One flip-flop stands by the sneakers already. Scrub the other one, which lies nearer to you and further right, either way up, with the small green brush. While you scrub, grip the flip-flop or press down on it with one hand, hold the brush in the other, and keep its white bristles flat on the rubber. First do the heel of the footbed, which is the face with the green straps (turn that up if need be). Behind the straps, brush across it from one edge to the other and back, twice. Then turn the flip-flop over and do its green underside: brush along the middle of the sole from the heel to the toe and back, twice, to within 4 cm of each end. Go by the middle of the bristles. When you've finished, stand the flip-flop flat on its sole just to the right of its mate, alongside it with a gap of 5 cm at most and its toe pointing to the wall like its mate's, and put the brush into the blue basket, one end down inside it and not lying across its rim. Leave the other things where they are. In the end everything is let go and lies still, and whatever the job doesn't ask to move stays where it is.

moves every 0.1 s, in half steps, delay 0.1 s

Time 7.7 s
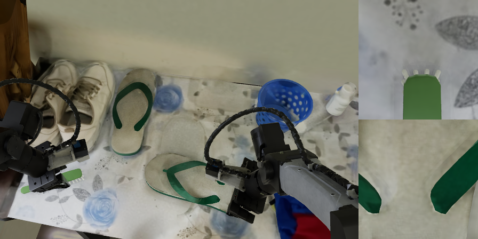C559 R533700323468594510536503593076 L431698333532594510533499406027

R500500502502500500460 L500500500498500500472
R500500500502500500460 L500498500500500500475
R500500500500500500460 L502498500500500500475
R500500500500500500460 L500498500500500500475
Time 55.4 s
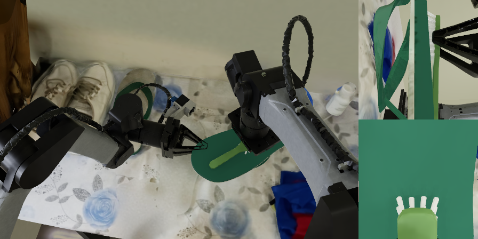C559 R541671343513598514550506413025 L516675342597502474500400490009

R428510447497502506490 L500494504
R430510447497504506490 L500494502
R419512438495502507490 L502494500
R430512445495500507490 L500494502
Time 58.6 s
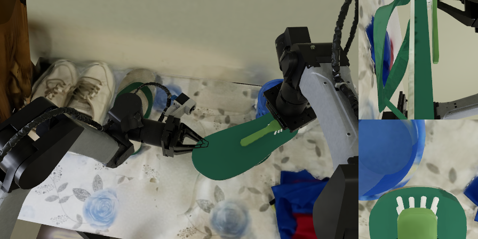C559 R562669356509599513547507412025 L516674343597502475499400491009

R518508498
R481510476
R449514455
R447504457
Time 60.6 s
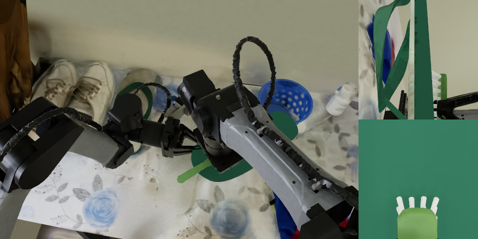C559 R521672334513597518550509414025 L516674342597502475499401489010

R435518441489502507490
R446520445488504505490
R485518471488502505490 L498506498
R524516497488502505490 L495510494494502505491
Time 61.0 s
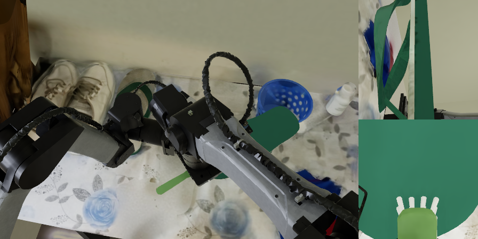C559 R513672329512598518550510414025 L517673343597501476498401488010

R561512522488502503490 L495512492494504505491
R563510523490502501490 L495512490494504505491
R579506528491500495490 L494510481496510502491
R590504533495498492490 L493506477498512502491
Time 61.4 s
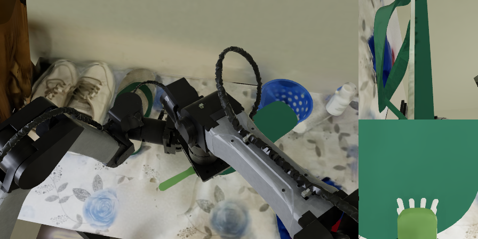C559 R516672331506599515548510413025 L517673345598502481499401489010

R601502541495498492490 L494506479498512502491
R588502535497498492490 L494506479498512502491
R588500537497496490490 L494504481500512500491
R584504537497494492490 L495504487500508500491
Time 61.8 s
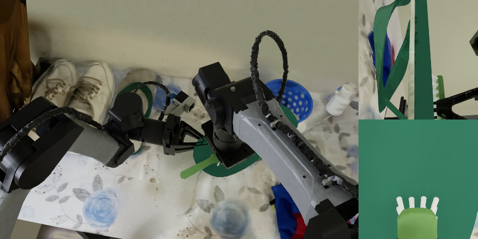C559 R528671337506599513547509412025 L517673344597502478500401490010

R591502545499494492490 L497504494
R578502538499496494490
R578502538499496494490
R578502538497494494490 L500502504
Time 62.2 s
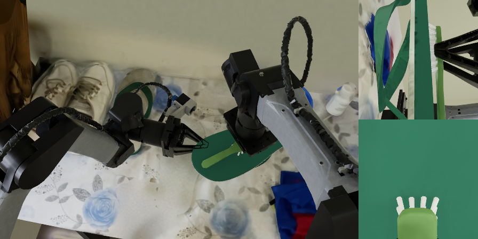C559 R539670343508599513547508412025 L516674342596502474499400491010

R587500543500494496490 L501502506
R574500536500494496490 L501500506
R568504531500494496490 L501502506
R557504528498494496490 L501502506
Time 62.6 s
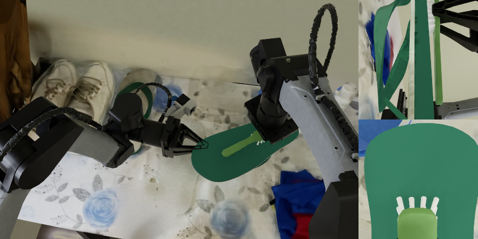C559 R551670350509599513547508412025 L516674342596502474499400491010

R557504528498494498490 L501502506
R555502524 L503500506
R548504519 L503500506
R540504514 L502500504
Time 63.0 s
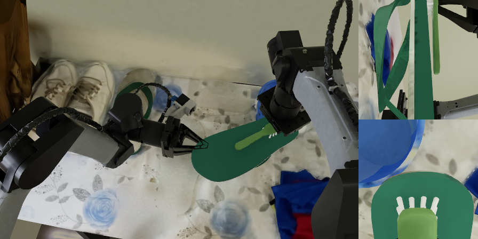C559 R558670353509599513548507413025 L516674342597502474499400491010

R531504511 L500500504
R527504509
R527504509
R529504511
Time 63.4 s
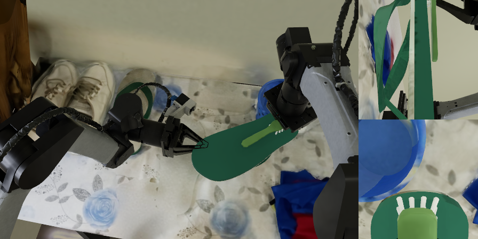C559 R561670356509599513549507413025 L516674342597502475499400490009

R529506511
R527506509
R523506504
R518506502
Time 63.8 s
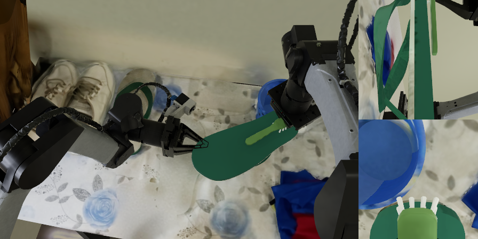C559 R563670356508599512549507413025 L516674343597502475499401490009

R516506502
R516508502
R500500500
R500500500
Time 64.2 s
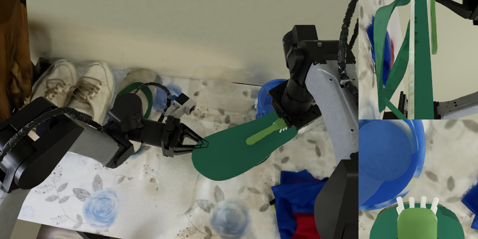C559 R563670356508599512550507413025 L516674343597502475499401490009

hold
hold
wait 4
R502492500
R502484500
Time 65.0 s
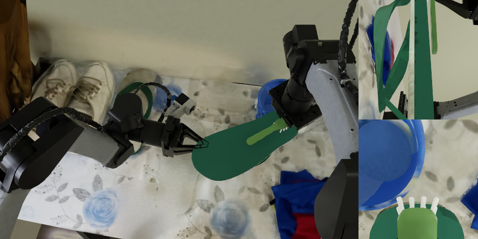C559 R563670356508599512550506413025 L516674343597502475499401490009

R502468504502498500490
R502456504504496498490
R503450512510488495490 L500504500
R502452516513480491490 L500508500494500505491
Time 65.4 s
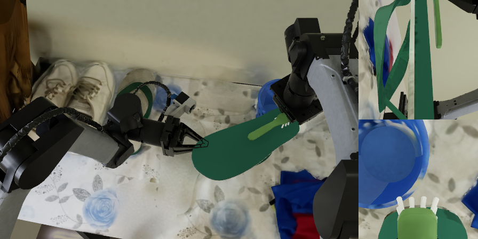C559 R564665359510598515550508414025 L516673342597501475497401487010

R501466510509484493490 L496506504492496505491
R498474504506488495490 L491502509492492505491
R496478500504492500490 L478490516492484505491
R494482499504494500490 L464484524490476505491
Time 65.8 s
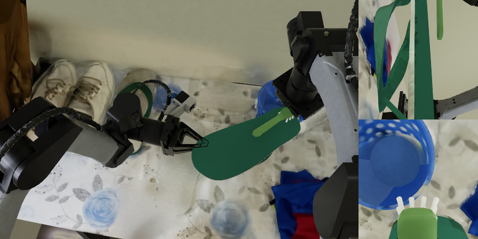C559 R565663360512598517555508417025 L516671342597500475497401486010

R496482515511482493490 L448482538490466505491
R497478530521472486490 L439482551492458505491
R501474544528462481490 L434490561494452503491
R503470548532458476490 L433500566496450500491
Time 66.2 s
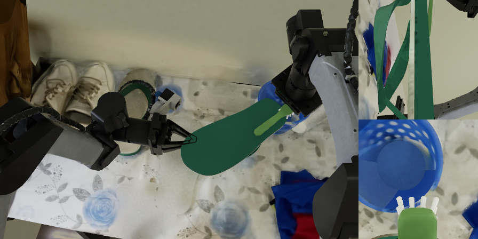C559 R565663364514596523563509423025 L507668344599502488501401490010

R508464553535456474490 L436510563500452500491
R508458559539454474490 L440518559502456498491
R505450566543454473490 L454520543500466498491
R501442570546454475490 L467522532498474500491
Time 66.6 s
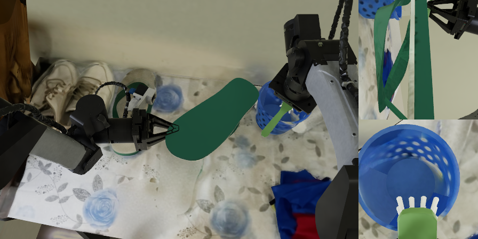C559 R567664369519591536578508438025 L498669351600502507503401489010

R502438572548454475490 L480518522498482500491
R502436574548452475490 L486518518496488500491
R502440556540464482490 L489518513496490500491
R500438554538468484490 L489520513494492503491
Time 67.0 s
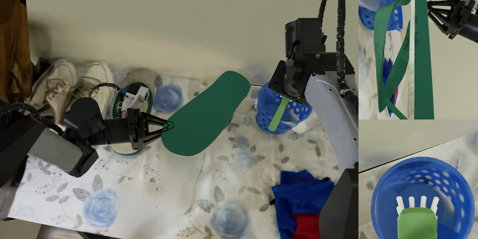C559 R567663377519583552590505458025 L497668353599501511502401487010

R501438550539470488490 L491522511492492503491
R501438548537470488490 L491524511492492503491
R500440536531476493490 L491524509492494503491
R496438535532478495490 L495520507494496503491
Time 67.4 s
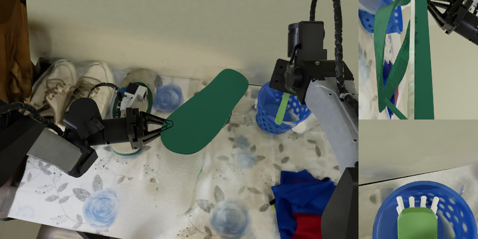C559 R568662382519578560595502468025 L496669353599501513503401487010

R493442531530478497490 L498518504494498503491
R493446529530478497490 L500516500494498503491
R495442529530478497490 L500514500
R495440529530480497490 L502508498
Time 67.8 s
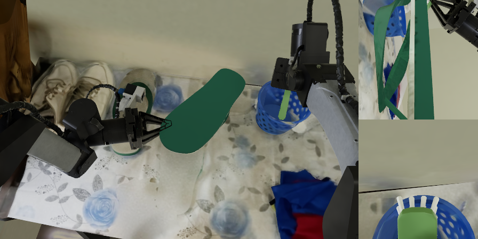C559 R569662386516574566597499476025 L496670354599502515504401489010

R493438527528480497490 L502504498
R492440521526484499490
R492446515522488502490
R491450511520490502490
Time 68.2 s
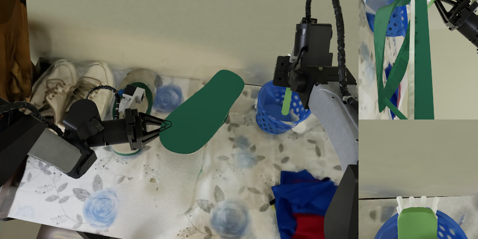C559 R569660388515570570598497481025 L496671354599502516504401489010

R493450509519492504490
R493450507519494504490
R493452507519494504490
R495454507517494504490
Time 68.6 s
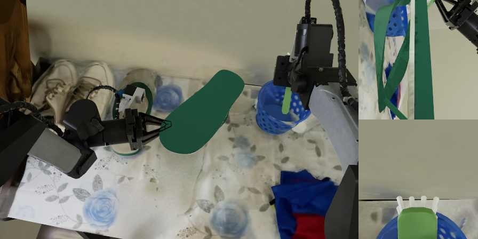C559 R569659388514569571598498483025 L496671354599502516504401489010

R495464507512496503490
R496482504506498501490
hold
R498506500
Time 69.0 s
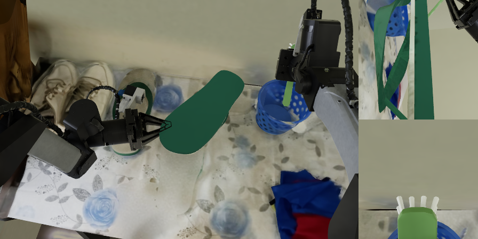C559 R568653389512564576599501484025 L496671354599503516504401490010

R500508498
R500508498
R500508498
R500508498
R500508498
R500506498
R500506500
R500506500
R500506500
R500506498
R500506500
R500506500
R500506500
R500504500
R500504500
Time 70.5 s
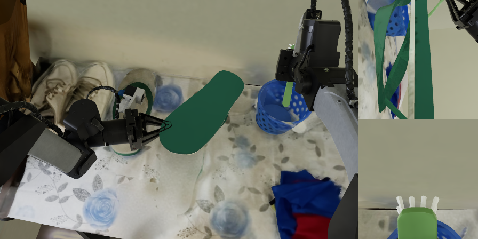C559 R568653389511564576599501485025 L496671354599503516504401490010

hold
R500532502 L500500500520500502491
R498562500 L500500500539500506491
R498572500 L500498500543500505491
R498578504 L500498500578502512491
R499570512 L500498500608502517491
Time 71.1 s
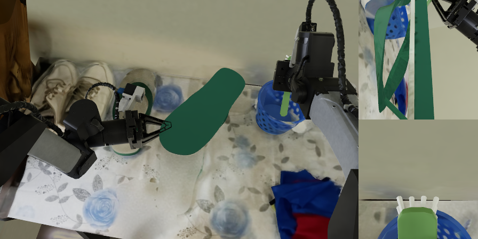C559 R568663387511567573599500485025 L496671354599503516506403476010

R500562516508500501490 L500498502637502520491
R500558516508500501490 L502498500651502522491
R500544516510500501490 L502498500659502523491
R500534514510500501490 L502498500664502525491
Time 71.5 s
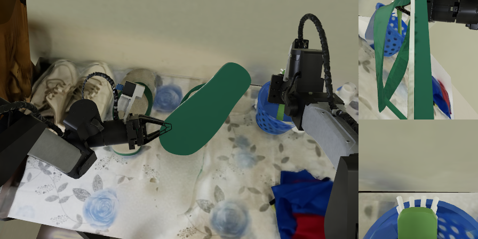C559 R568674387511568573599500485025 L496671354599502516513435426010

R499522512508500499490 L502498500664502525491
R499514512508500499490 L502498500666502525490
R501506510508500499490 L500498502664502525490
R499504508 L500498502664500525490
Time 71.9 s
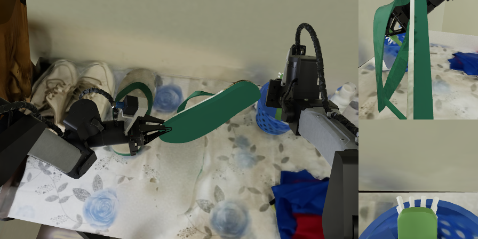C559 R568678388511566574599500485025 L496672354599502515515507401010

R499506506504500500520 L502498500664502525490
R498506504502500500520 L502498500664502525490
R498508504502500500518 L500498500664502525490
R498508502 L500498502664502525490
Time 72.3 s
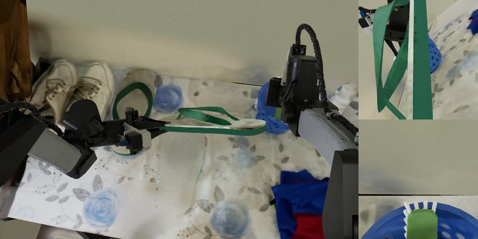C559 R568677389511565575599501485044 L496672355599502515507582444010

R498502496 L502498500641502521491
R497492490 L502498500617502518490
R496470482 L502498500575500510491
R495450474 L502498500545500505490
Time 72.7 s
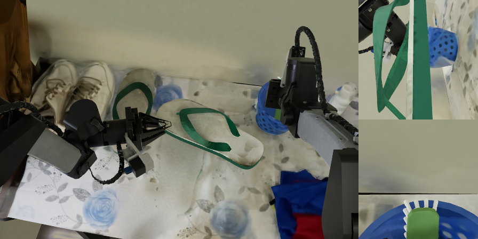C559 R568679388511566575599500485044 L495672355599502515498600501010

R490428461500496500540 L500498502522500502491
R485410451500492498540 L500500502510500501491
R478414442498480496530
R471432433491470493511
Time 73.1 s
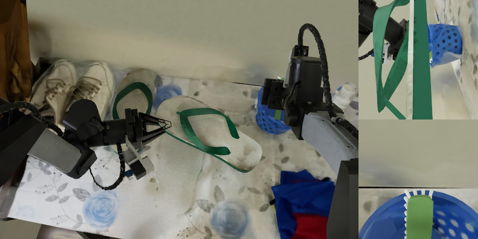C559 R568672384511566575599500486085 L495671355599502515497599510010

R464462423483460492505
R459478418479454490500
R459482416477448488500
R459480414477446488500
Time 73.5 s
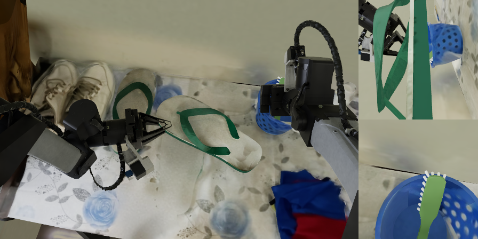C559 R562667374499571571600495507093 L495671355599502515497599511010

R458478412479446488500
R460478410479446490500
R462482408477446490500
R464482405477446490500
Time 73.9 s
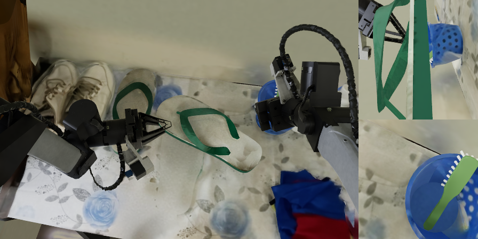C559 R556665364486577562594491533093 L495671355599502515497599511010

R462480406477446490500
R462474406479446490500
R462466408479444490500
R463462415483446492500
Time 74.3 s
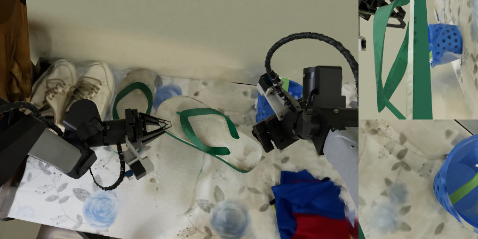C559 R552667353478584549584491553093 L495671355599502515497599511010

R469460433487458495500
R467466435488464497500
R467468439490466497500
R468466443490468497500
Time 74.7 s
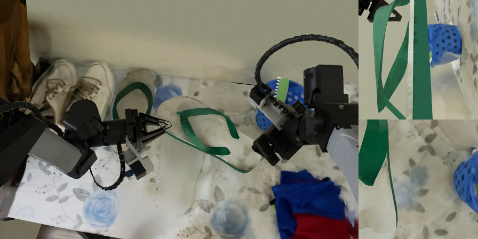C559 R549666346474589538572492569093 L496672355599502515497599510010

R473464451492472499500
R473466459494478501500
R476472460494480503500
R474474461494482503500
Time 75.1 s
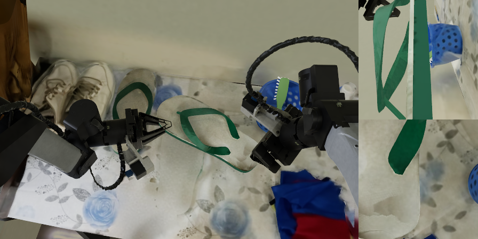C559 R547665341472591531563493577093 L496671355599502515497599511010

R476474464496484502500
R477476470496486502500
R479478474498488502500
R483478476498492504500
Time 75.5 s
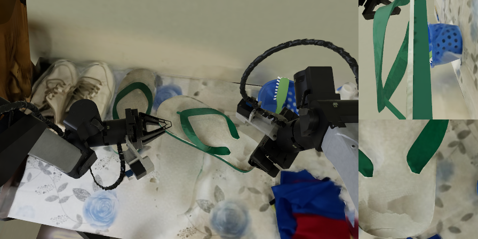C559 R545666339472592528559494581093 L496671355599502515497599511010

R486478477498494504500
R488478477498496504500
R488478477498496504500
R488478477498496504500
R488478477498496504500
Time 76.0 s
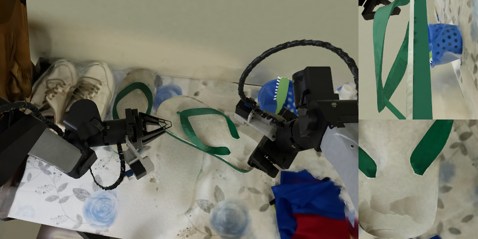C559 R544666339471592528558494581093 L496671355599502515497599511010

R488480479498496504500
R492486485
R495494492
hold
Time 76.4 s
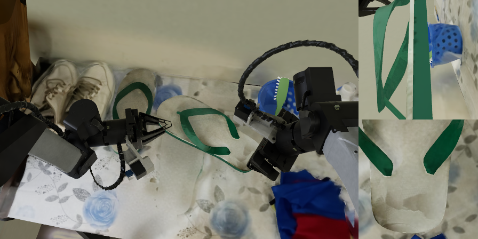C559 R543663337470591527557495582093 L496671355599502515497599511010

hold
R501498506
R501498506
R501498506
R500498504
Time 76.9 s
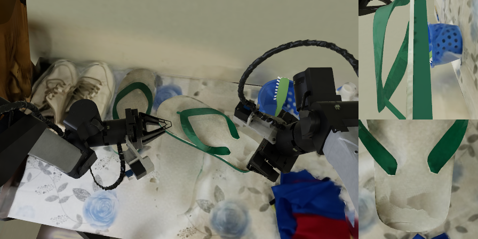C559 R543663336469591526556496582093 L496671355599502515497599511010

hold
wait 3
R512524495500500502500
R521546490500498504500
R523566488
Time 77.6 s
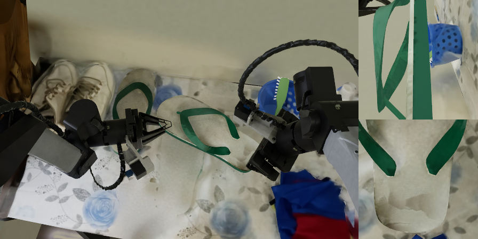C559 R543665336468591526555495583093 L496671355599502515497599511010

R523572488500500504500
R506556503504500504500
R498544514506500503500
R484528524506500501500
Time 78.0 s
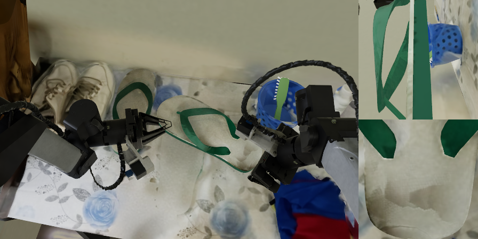C559 R545673335467591526555496583093 L496671355599502515497599511010

R476524525
R477524514
R479518512
R488510515498506500500
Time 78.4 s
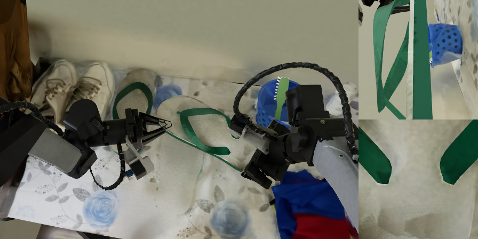C559 R541675337466590526553496585093 L496671355599502515497599511010

R488508517498506500500
R490508519498506498500
R494510515498506498500
R493510513498506498500
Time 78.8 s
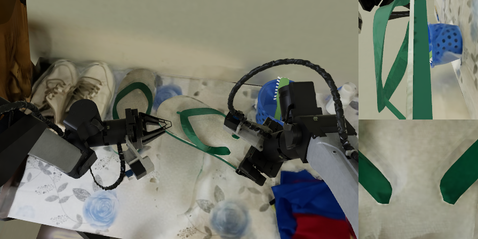C559 R538675339465590526553496584093 L496671355599502515497599511010

R495512513498506496500
R494512515500506496500
R499512512500506496500
R505512510500506496500
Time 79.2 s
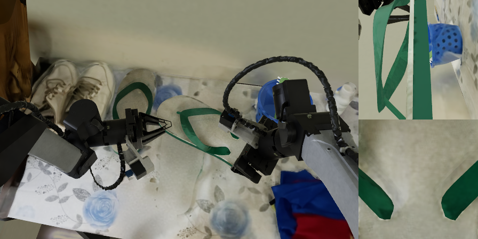C559 R536675340464590526553496585093 L496671355599502515497599511010

R509512507498506496500
R509512507498506496500
R509512507498506496500
R509512505498506496500
R509510505500504496500
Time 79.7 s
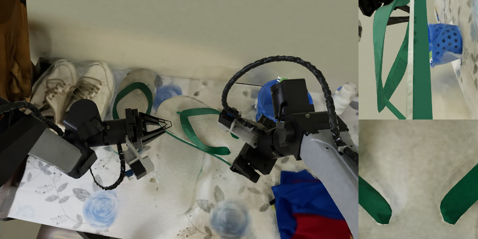C559 R536675340465590526554496584093 L496671355599502515497599511010

R506506503
R504502504
hold
hold
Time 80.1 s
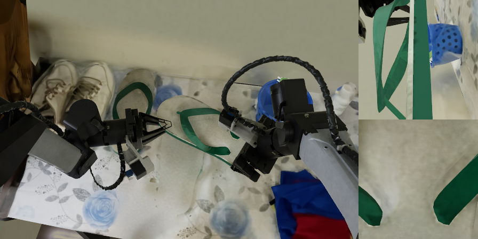C559 R537676341467590527555495583093 L496671355599502515497599511010

hold
R500502498498500500460
R500502498498500500460
R502502498500500500460
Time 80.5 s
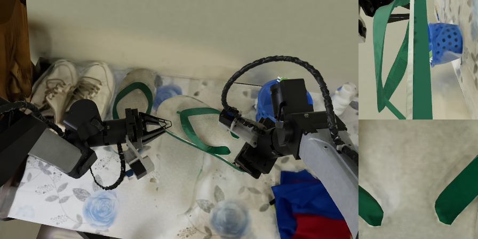C559 R537676341467590527555496583076 L496671355599502515497599511010

R502500498500500500460
R502500498500500500460
R500500498500500500460
hold
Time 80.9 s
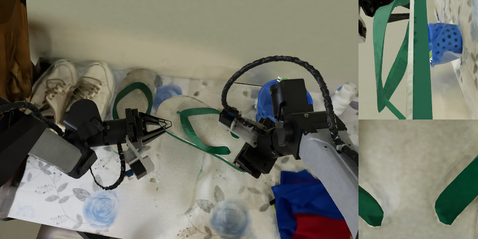C559 R537676341467590527555496583075 L496671355599502515497599511010

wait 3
L500500498500502500536
L500500498500502500536
L500502498500502500525
L500506498
L500508498
